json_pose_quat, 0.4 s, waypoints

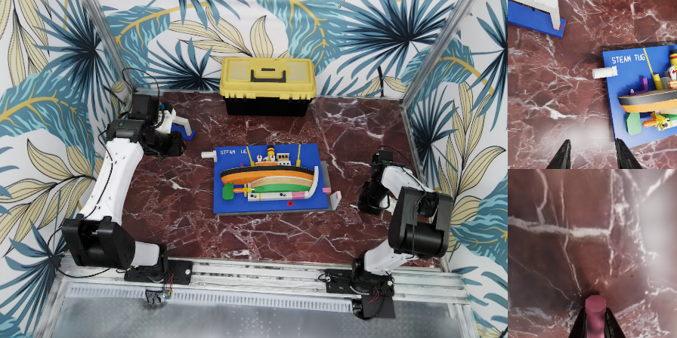R 238 -346 19, -2 -2 -100, -95 32 1, 14. L 312 258 223, 42 -23 -88, -6 -97 23, 38. Camera -179 10 979, 50 2 -87, 5 -100 1
{"right": {"position": [0.238, -0.346, 0.019], "rotation": [0.014, 0.585, -0.811, 0.003], "gripper": 0.014}, "left": {"position": [0.312, 0.258, 0.223], "rotation": [0.118, 0.968, -0.003, 0.220], "gripper": 0.038}}

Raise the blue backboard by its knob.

{"right": {"position": [0.252, -0.326, 0.090], "rotation": [0.003, 0.711, -0.703, 0.003], "gripper": 0.000}, "left": {"position": [0.334, 0.246, 0.180], "rotation": [0.096, 0.924, -0.258, 0.266], "gripper": 0.044}}
